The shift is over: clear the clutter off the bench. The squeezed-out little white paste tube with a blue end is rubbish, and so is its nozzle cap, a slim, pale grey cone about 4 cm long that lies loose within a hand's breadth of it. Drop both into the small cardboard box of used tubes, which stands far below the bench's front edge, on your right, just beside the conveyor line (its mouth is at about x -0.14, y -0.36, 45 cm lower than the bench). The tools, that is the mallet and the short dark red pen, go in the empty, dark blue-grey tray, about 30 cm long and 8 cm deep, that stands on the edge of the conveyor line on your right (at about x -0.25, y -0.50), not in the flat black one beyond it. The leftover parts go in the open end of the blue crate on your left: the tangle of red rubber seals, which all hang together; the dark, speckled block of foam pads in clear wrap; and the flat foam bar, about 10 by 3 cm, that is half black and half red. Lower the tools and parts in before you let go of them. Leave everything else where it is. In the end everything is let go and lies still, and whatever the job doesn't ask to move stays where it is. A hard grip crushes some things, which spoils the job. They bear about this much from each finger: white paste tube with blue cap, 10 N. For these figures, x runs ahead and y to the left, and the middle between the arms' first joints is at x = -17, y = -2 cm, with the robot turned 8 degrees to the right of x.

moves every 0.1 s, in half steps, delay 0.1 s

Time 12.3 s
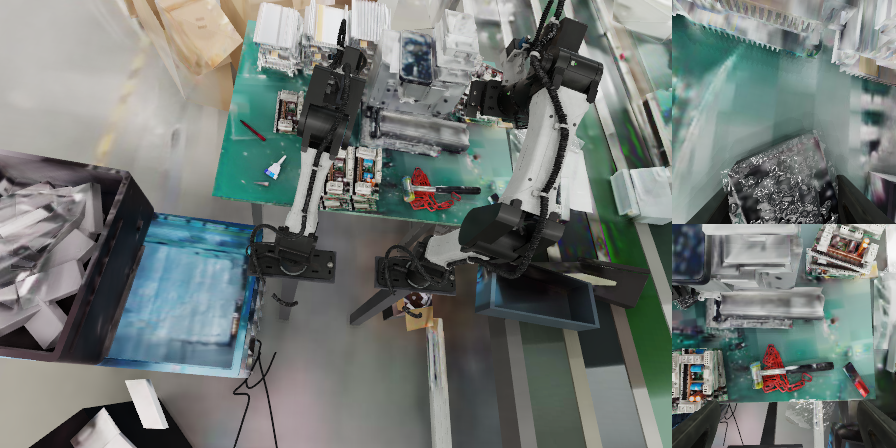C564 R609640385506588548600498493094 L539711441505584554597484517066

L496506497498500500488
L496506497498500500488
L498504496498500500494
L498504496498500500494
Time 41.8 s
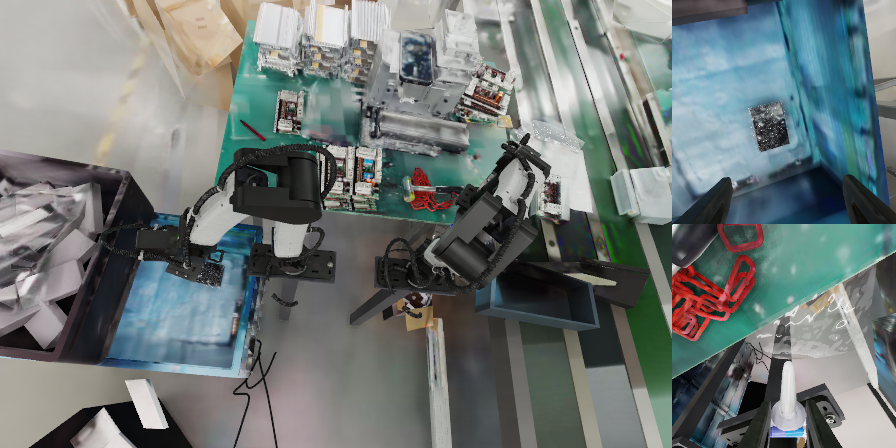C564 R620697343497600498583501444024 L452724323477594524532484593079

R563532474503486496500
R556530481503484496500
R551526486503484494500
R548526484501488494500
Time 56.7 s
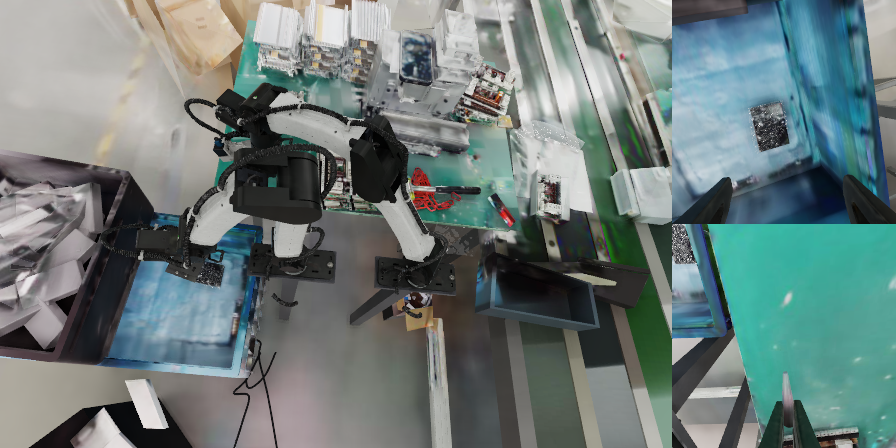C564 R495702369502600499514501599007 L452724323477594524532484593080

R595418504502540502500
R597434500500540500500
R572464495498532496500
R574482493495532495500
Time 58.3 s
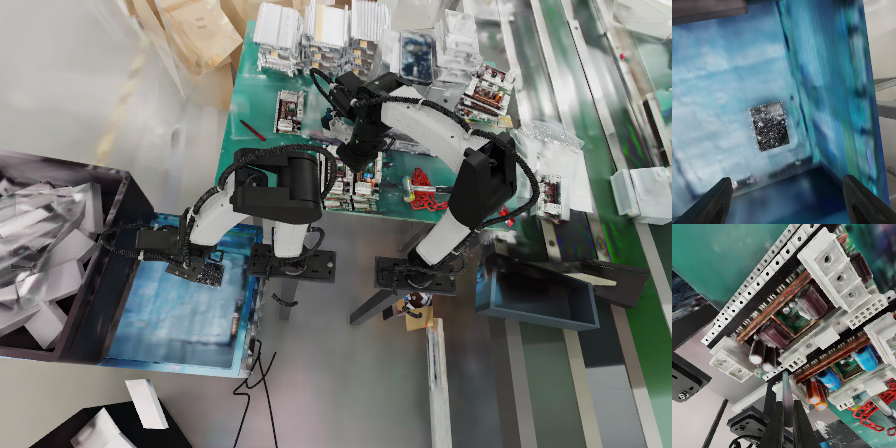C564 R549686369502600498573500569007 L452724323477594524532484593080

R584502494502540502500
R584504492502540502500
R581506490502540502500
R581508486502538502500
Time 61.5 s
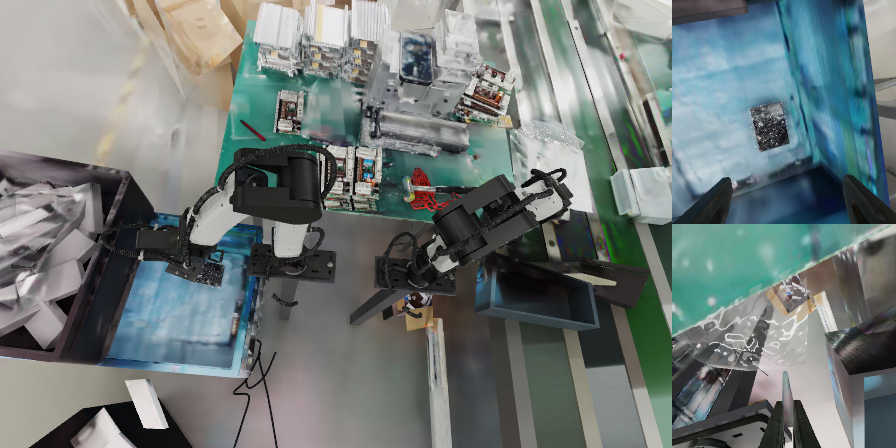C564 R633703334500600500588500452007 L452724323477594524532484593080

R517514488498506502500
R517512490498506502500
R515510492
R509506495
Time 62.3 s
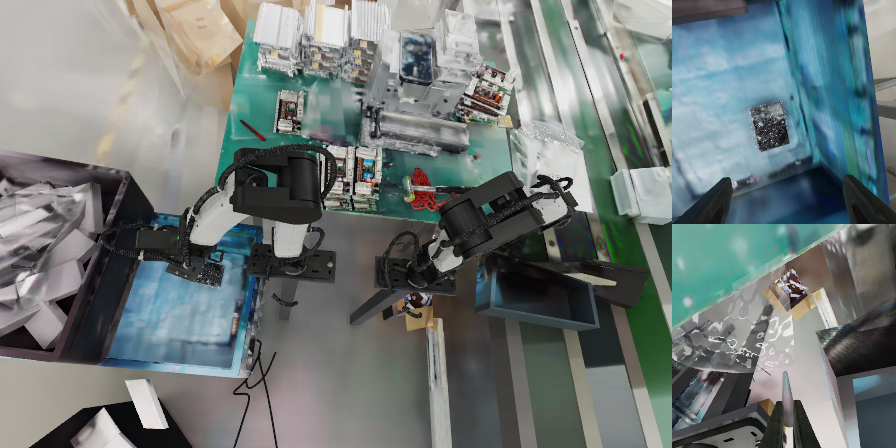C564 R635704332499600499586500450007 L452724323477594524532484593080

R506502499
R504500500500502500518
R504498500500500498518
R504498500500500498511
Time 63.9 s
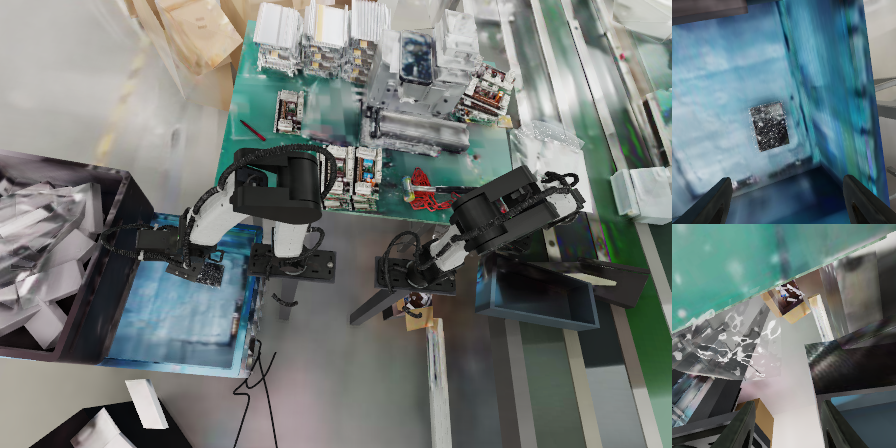C564 R641704336499600500593501462046 L452724323477594524532484593080

R530500563513446504500
R528500565515446504500
R526500565515446504500
R526500567515446506500
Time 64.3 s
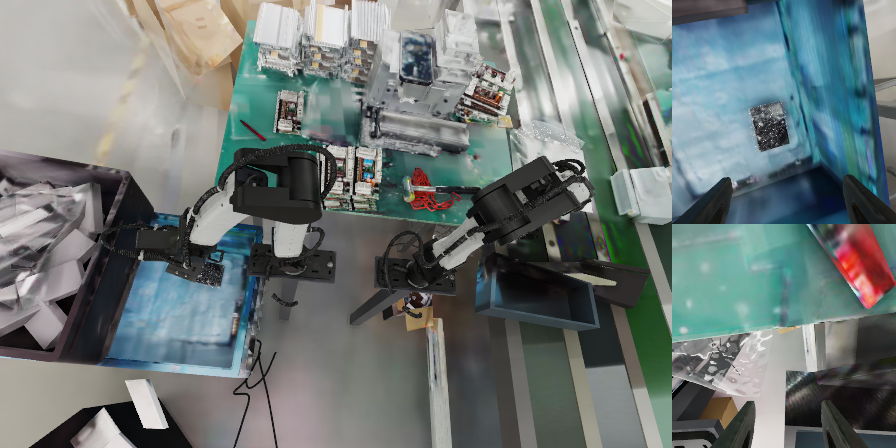C564 R648703344499600503599502486046 L452724323477594524532484593080

R526500567515446506500
R524500566515444506500
R520502564515444506500
R516502561513446506500
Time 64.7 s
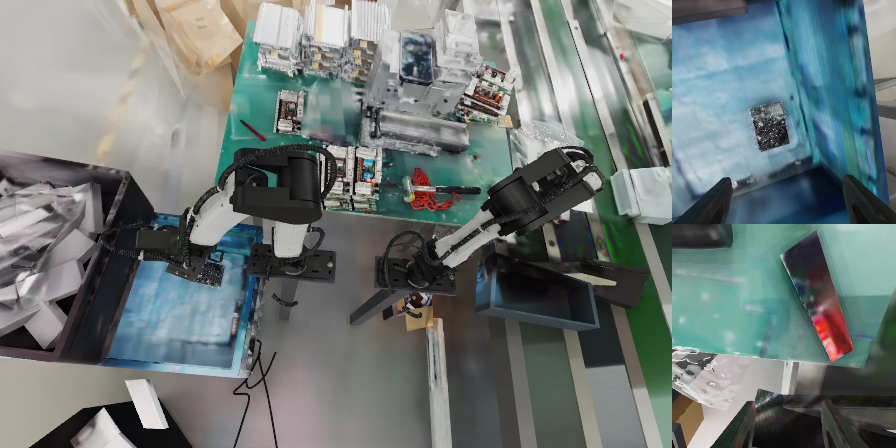C564 R656703353498600508599501512046 L452724323477594524532484593080

R509504555511452507500
R500504546509460509500
R490504533507472511500
R485506528505476511500
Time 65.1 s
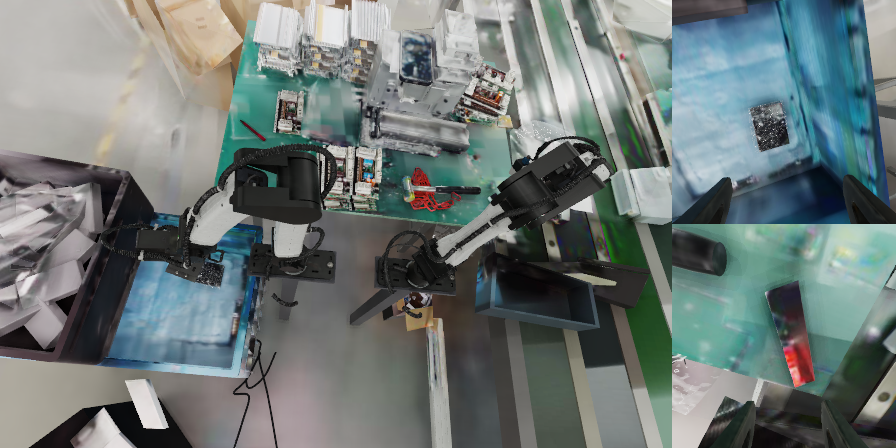C564 R661702359499599511595498531046 L452724323477594524532484593080

R481506525505478511500
R481508525506478513500
R481508525504480514500
R481508525504480514500
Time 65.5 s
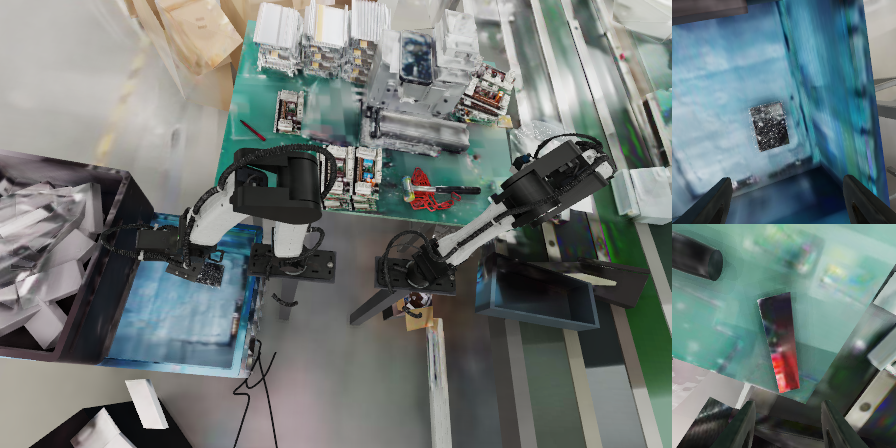C564 R663702362498599513592496539046 L452724323477594524532484593080

R479506525504480514500
R476506521504482514500
R474508515502488514500
R471508512502492514500
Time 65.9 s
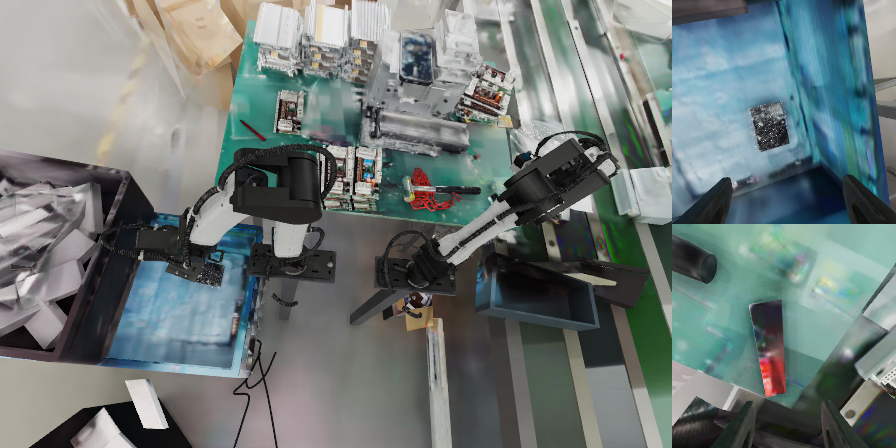C564 R664702364498599514589495545046 L452724323477594524532484593080

R469510510502494516500
R469510510502494516500
R469510510500496516500
R469508508500496514500
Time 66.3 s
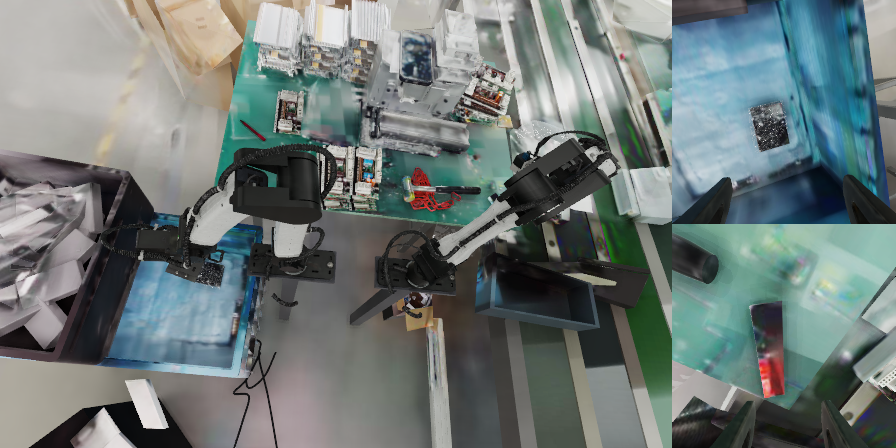C564 R664702364497599514589496546046 L452724323477594524532484593080

R473506507499498512500
R480504504501498508500
R490504499
R496504499
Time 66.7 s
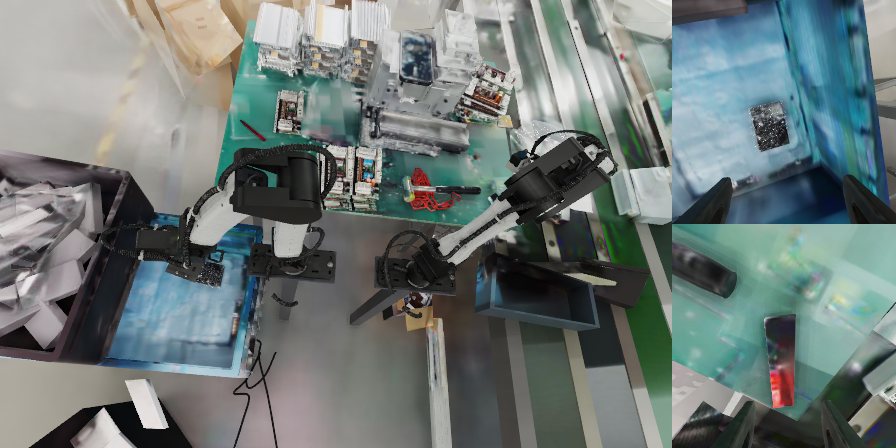C564 R661702365492599515588500547046 L452724323477594524532484593080

R498504498
R500504498
R500502498
hold
R498532496500498500500
R494562497498494500500
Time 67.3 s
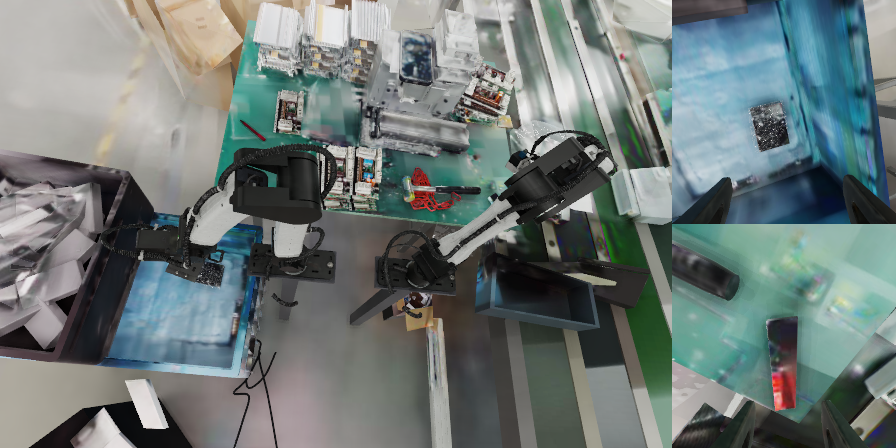C564 R660703365491599514588501547046 L452724323477594524532484593080

R496564497500494500500
R504562503501494496500
R515552510505496491500
R517536510505496491500
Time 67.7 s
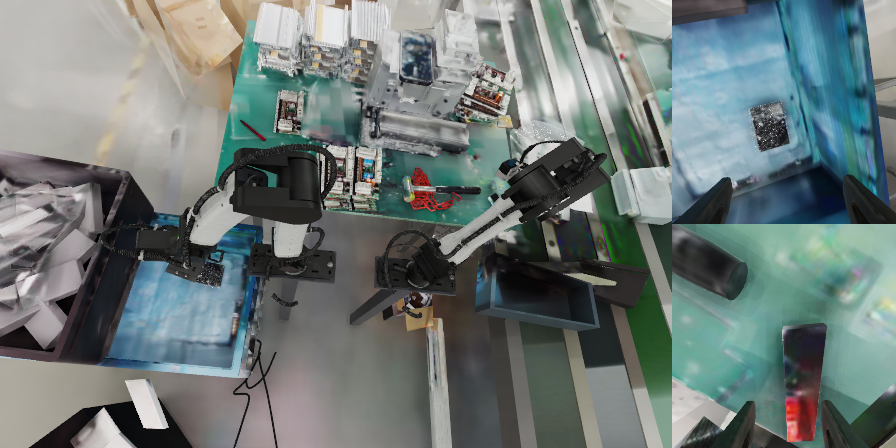C564 R658713364488598512587505549046 L452724323477594524532484593080

R513524508503498492500
R513510508503498492500
R509506507503498494500
R507504505503498494495
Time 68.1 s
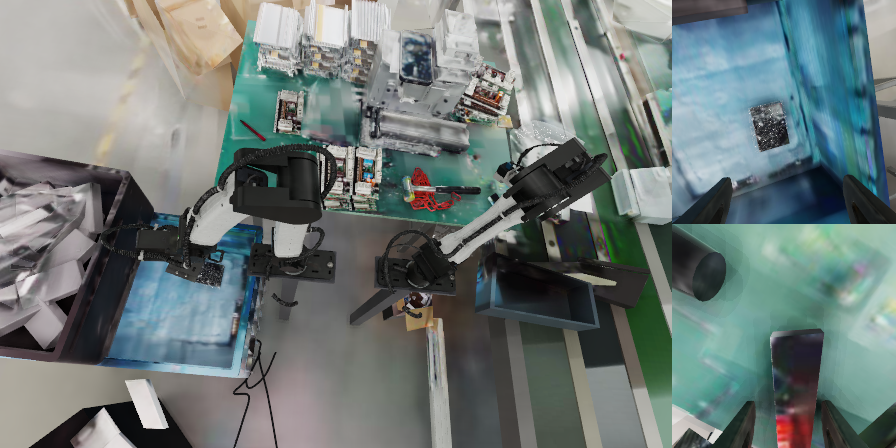C564 R659715365489599513587503550046 L452724323477594524532484593080

R506504503503498496495
R504504503501498496492
R502504502502500498492
R500504500500500498492
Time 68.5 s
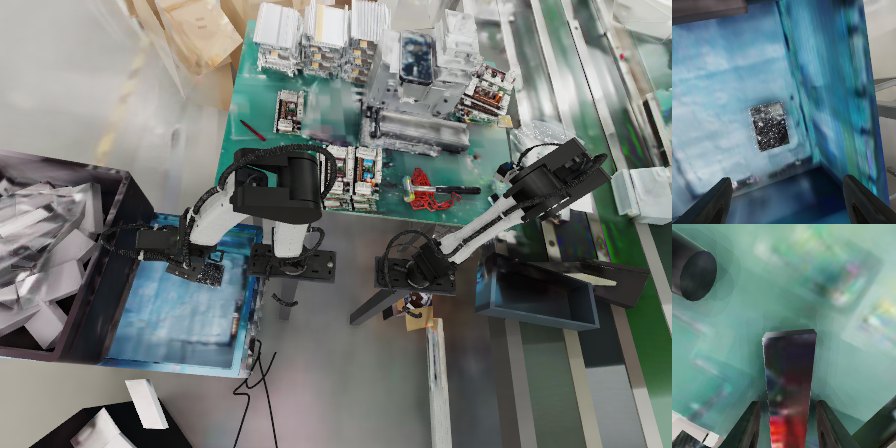C564 R660715365491599514587501550035 L452724323477594524532484593080

R496502499500500500492
R496502497498500500492
R494502497498500502492
R494502497498500502492
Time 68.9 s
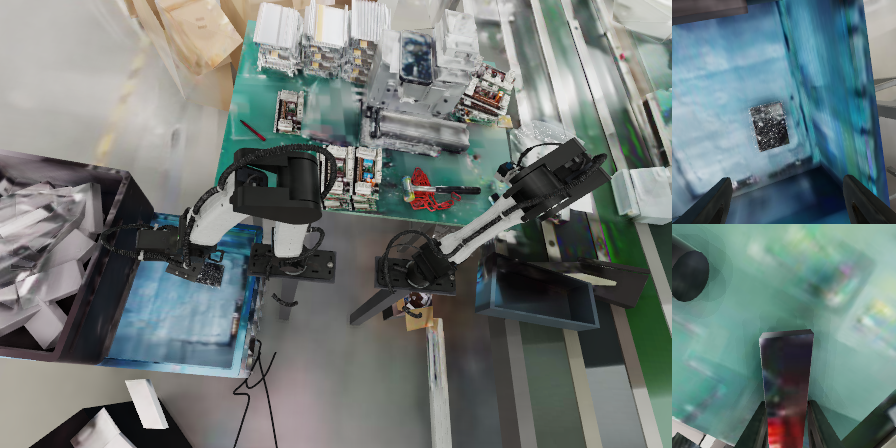C564 R660715365491599515586500550024 L452724323477594524532484593080

R496502497498500500492
R496502497498500500492
R496502497498500500492
R496502497498500500495
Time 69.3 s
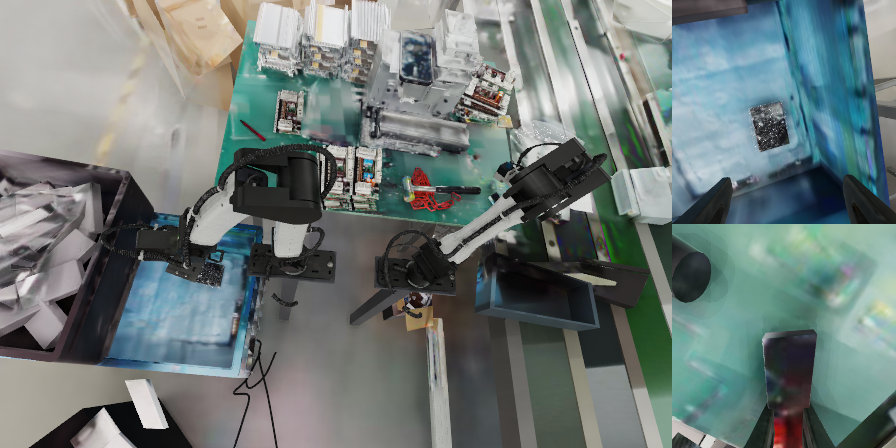C564 R660715365491599515586500550018 L452724323477594524532484593080

R496502497498500500495
R496476497498500500506
R496450497
R495424495
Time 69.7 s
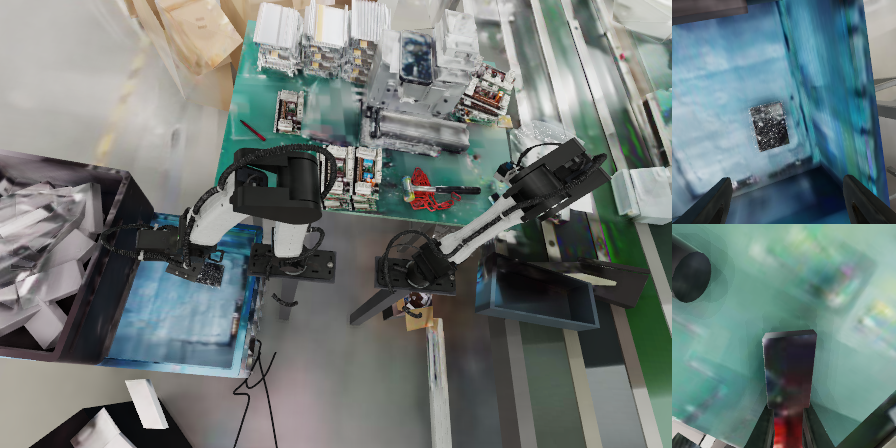C564 R660715365491599514586501550019 L452724323477594524532484593080

R498400496
R506408499
R504430498
R495456495
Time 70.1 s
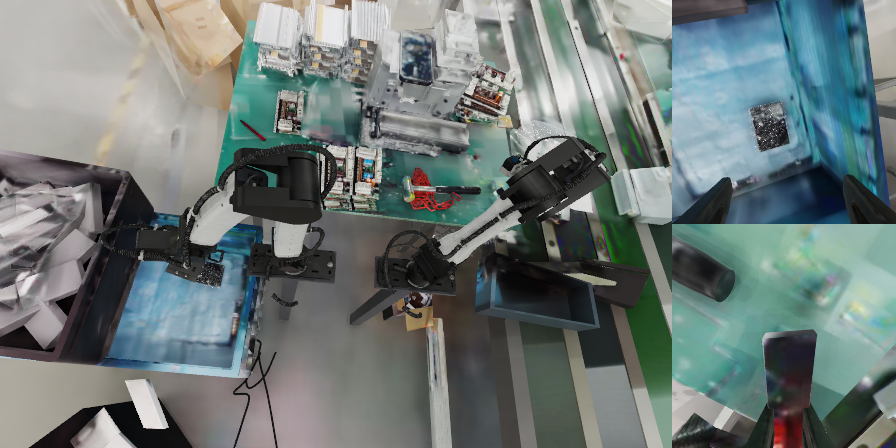C564 R660707366491599515586500551019 L452724323477594524532484593080

R497466494
R502466498
R504466500
R506470499
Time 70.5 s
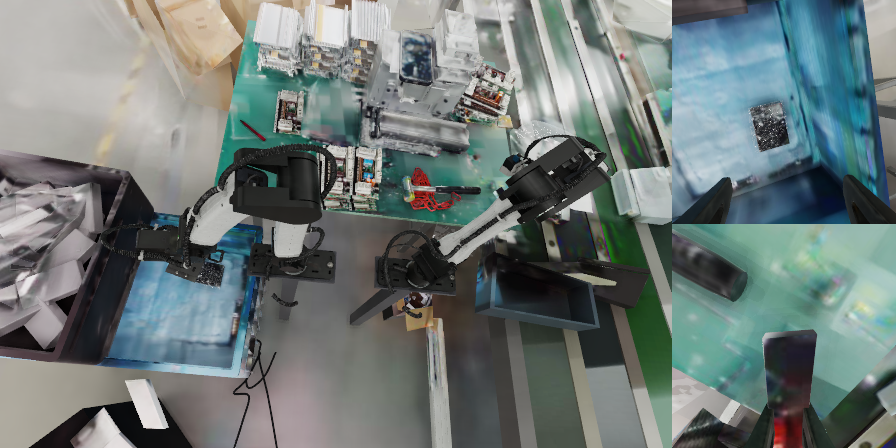C564 R659706365489599513586503551019 L452724323477594524532484593080

R506476499
R504488498
R502498498
hold
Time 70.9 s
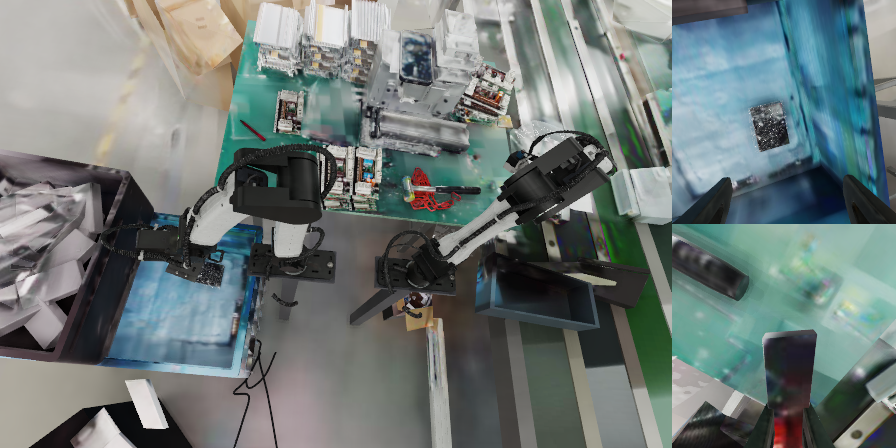C564 R659702365491599514586501551019 L452724323477594524532484593080

R504502498
R504502498
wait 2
R474494501
R444488505
R416482506
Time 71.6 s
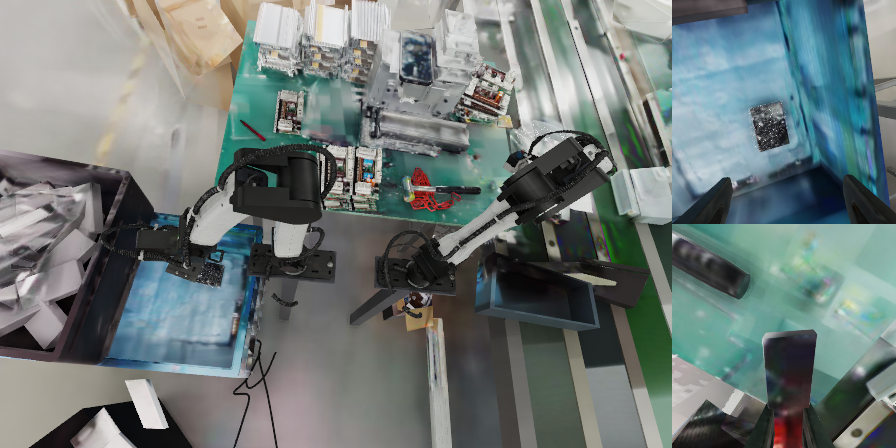C564 R657701365492599514586500551019 L452724323477594524532484593080

R428488507
R430494503499506504500
R423498499497508506500
R405498500497506506500
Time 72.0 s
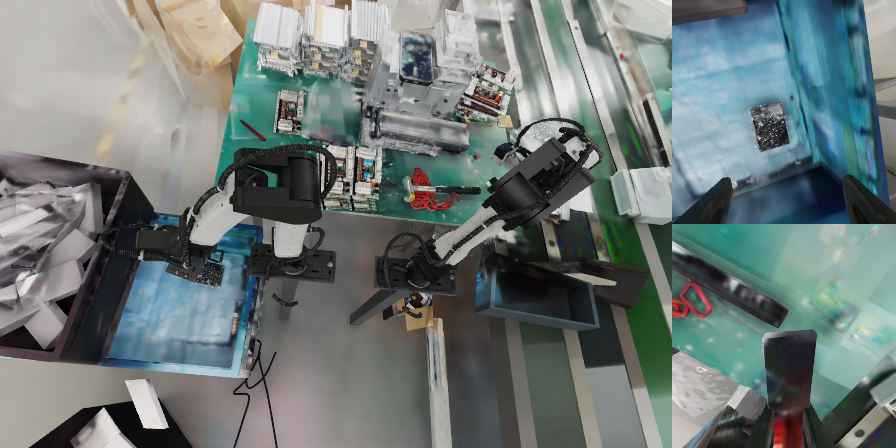C564 R646697367493599515585499552019 L452724323477594524532484593080

R426496501499506504500
R427494499497508504500
R425498497497508506500
R407498495495508507500
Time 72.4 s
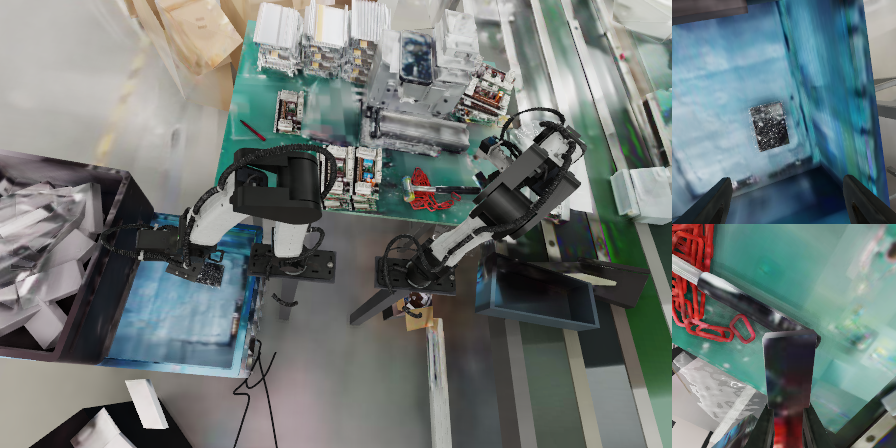C564 R635694369493599516585497553019 L452724323477594524532484593080

R425500493495508507500
R427498493495510507500
R425500495495510507500
R409498495493508505500
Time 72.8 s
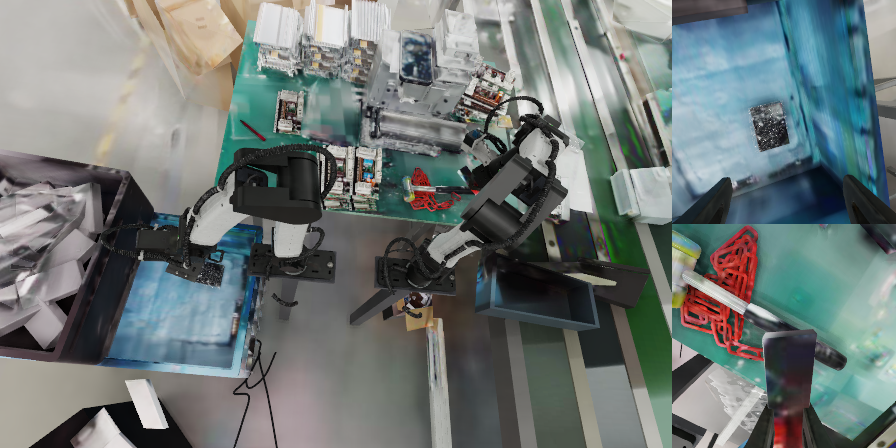C564 R623691370493598516584497554019 L452724323477594524532484593080

R429500493495508505500
R433502492495512505500
R428506491493512505500
R415504494493510505500
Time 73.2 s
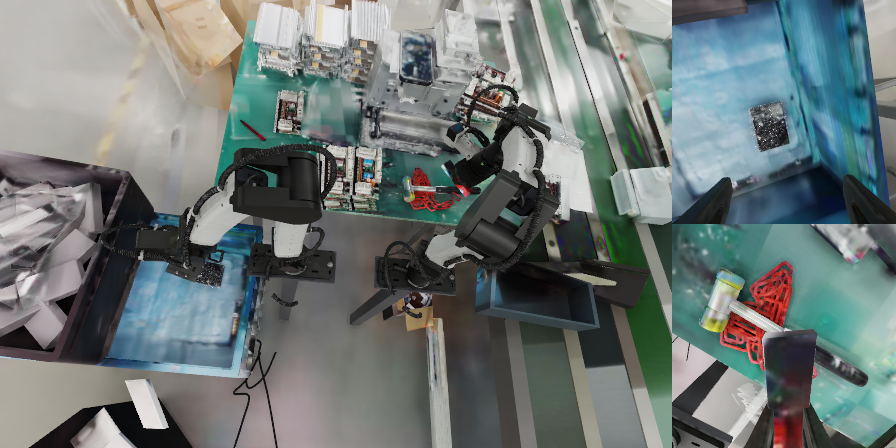C564 R611688371492598516584498554019 L452724323477594524532484593080

R433504494494510503500
R439504493494514503500
R433506494492514503500
R417504496492512503500
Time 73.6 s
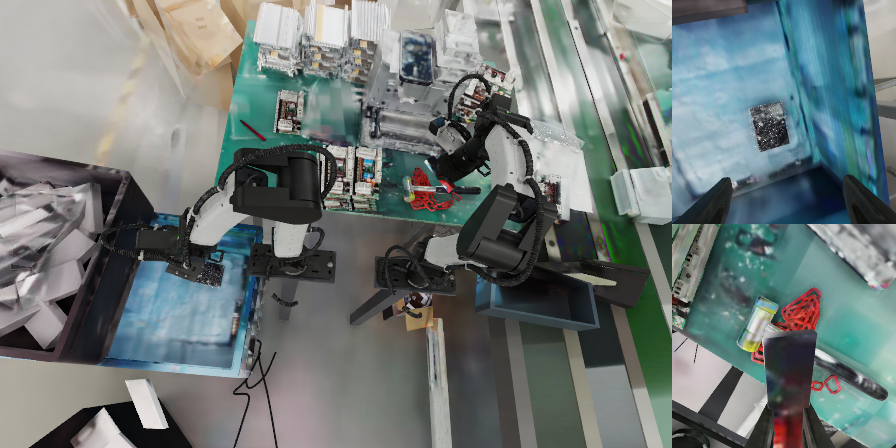C564 R598686372492598516584498555019 L452724323477594524532484593080

R439506495494512501500
R443504499496514500500
R438500504498516500500
R422498506498512500500
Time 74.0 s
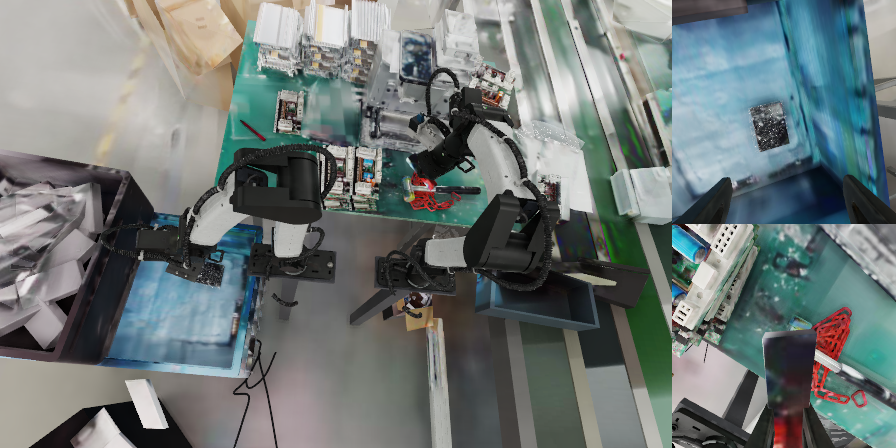C564 R586686371491599513584500555019 L452724323477594524532484593080

R440496507500512500500
R443494515502514500500
R436496518502516498500
R420496520500512498500
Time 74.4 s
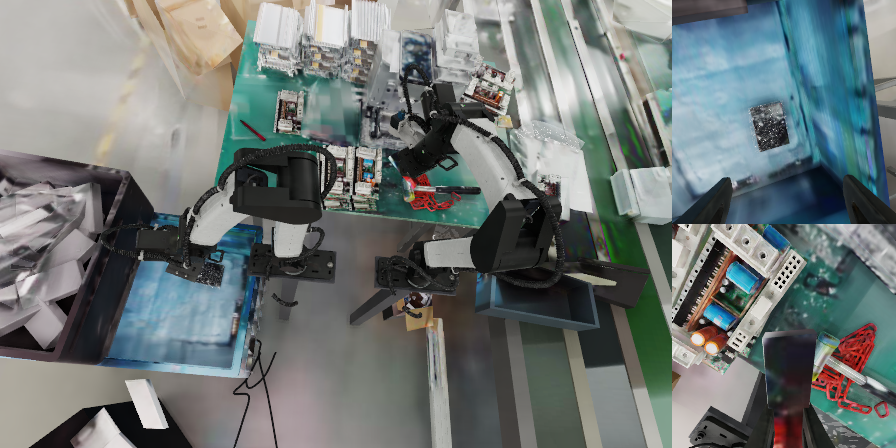C564 R575684371490599514584500555019 L452724323477594524532484593080

R438502520500512500500
R442502521500514500500
R434504520502514498500
R414500525502512498500
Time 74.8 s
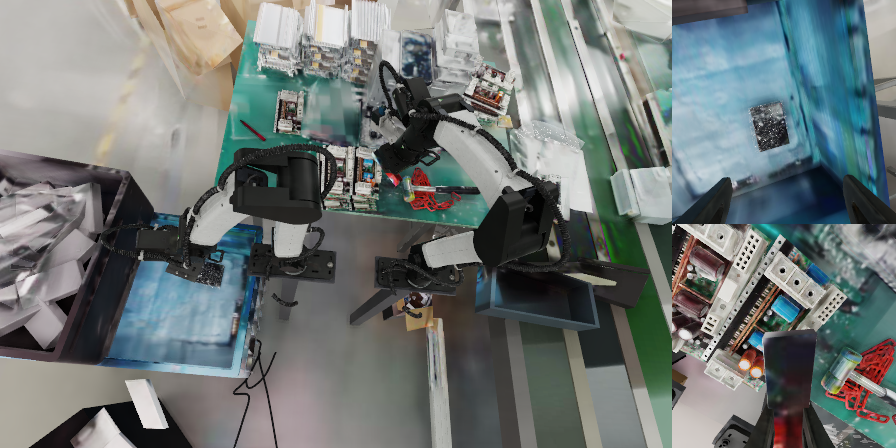C564 R563683372491599513584501554019 L452724323477594524532484593080

R432504522502510500500
R436506524502514500500
R431506525504514500500
R413506527504510500500
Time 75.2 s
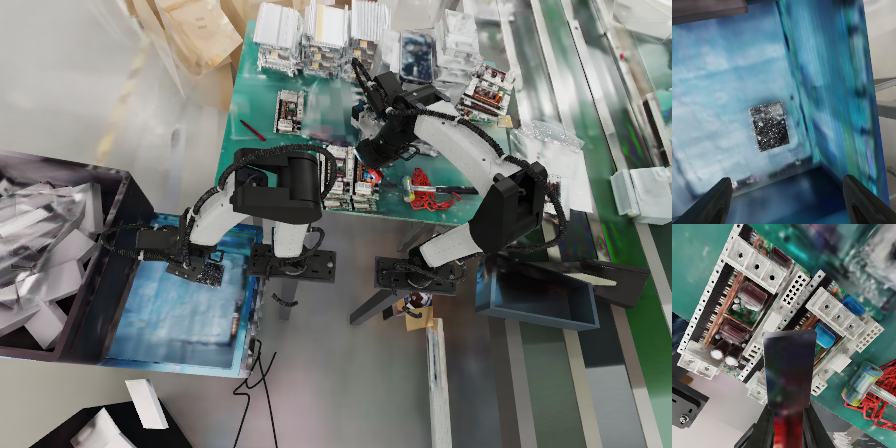C564 R552683373491599512584501554019 L452724323477594524532484593080

R428508523504508500500
R431508525504510500500
R427510527506512499500
R409510527506508499500
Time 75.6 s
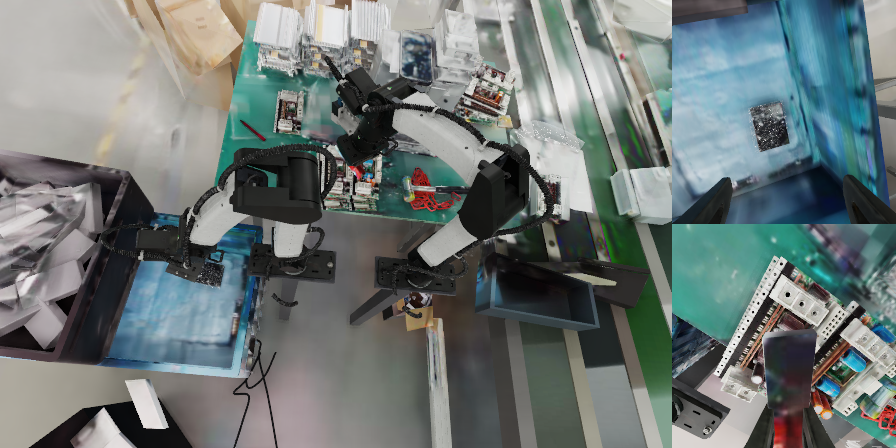C564 R540682374491599512584501554019 L452724323477594524532484593080

R430514521504508500500
R430516521504510500500
R426516523504510500500
R408518523504508500500
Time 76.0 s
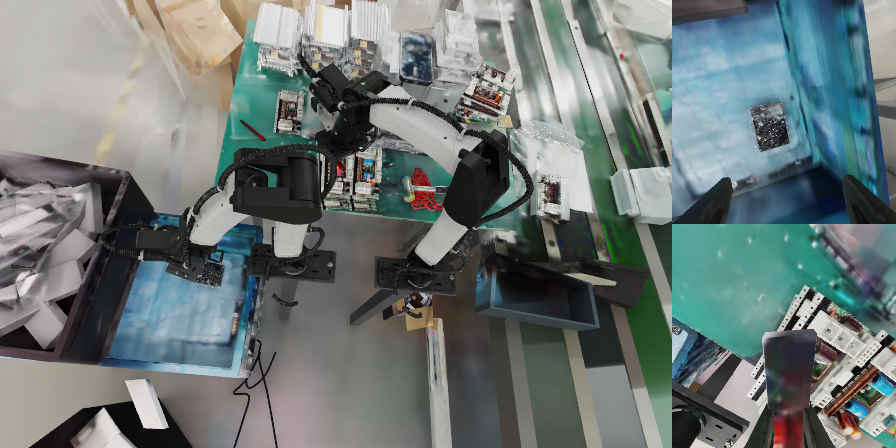C564 R530682375491599513585501553019 L452724323477594524532484593080

R430522519502506498500
R433526516501508496500
R432528517501508496500
R413532517502508498500
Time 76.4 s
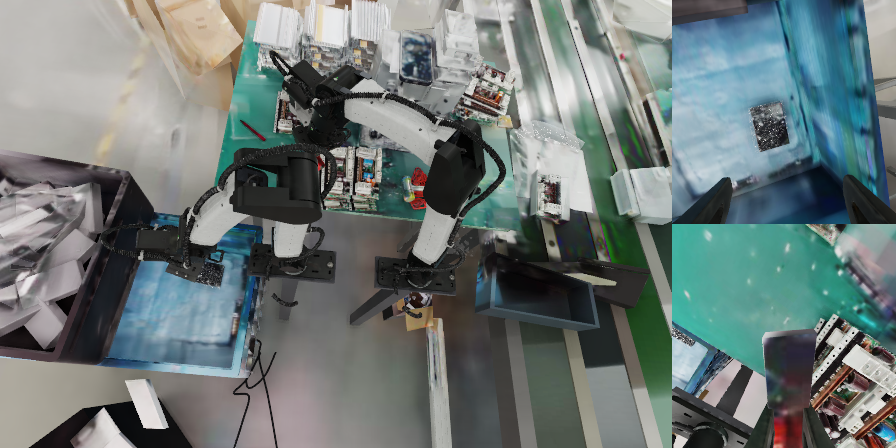C564 R516683377490599514585501553019 L452724323477594524532484593080

R433534512501506496500
R439544512500506496500
R439552516501508494500
R426562517501506496500
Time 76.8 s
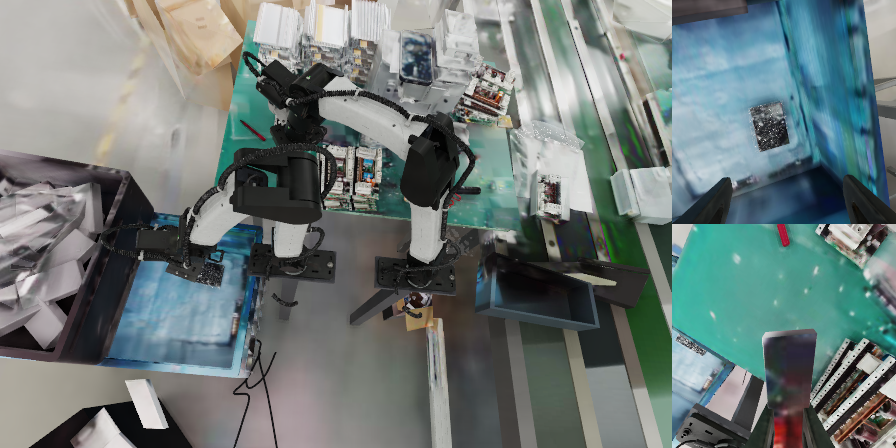C564 R505686378490599513585502552019 L452724323477594524532484593080

R441558511501506496500
R453570510501506496500
R458580515504506498500
R450588520504506500500
